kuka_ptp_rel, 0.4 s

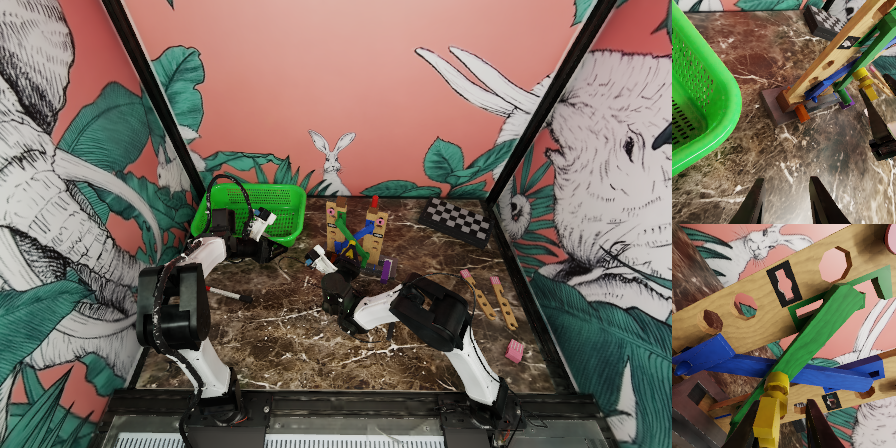R joints 59 128 66 60 72 -65, 388 10 143, 96 -26 -2, -9 -39 92, 31. L joints 7 100 64 -25 52 23, 398 216 142, 38 -76 -53, -63 -63 45, 32. Camera -122 54 879, 64 0 -77, 1 -100 1

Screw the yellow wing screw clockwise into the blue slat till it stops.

R: PTP_REL {A1 0.42, A2 1.14, A3 -0.26, A4 4.17, A5 0.23, A6 -2.72}
R: GRIP(30.2)
L: GRIP(32.1)
